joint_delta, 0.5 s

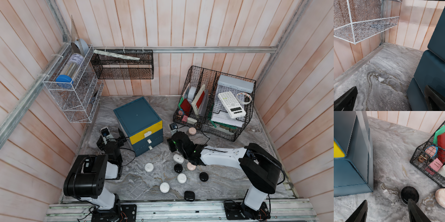R joints 52 102 57 10 25 14, 344 27 101, 77 34 -53, 41 -91 2, 58. L joints 0 91 13 69 -23 -9, 363 370 110, 91 38 -15, 40 -92 7, 97. Camera -111 66 888, 63 -1 -78, -2 -100 0

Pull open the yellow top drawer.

R613471638344532509499
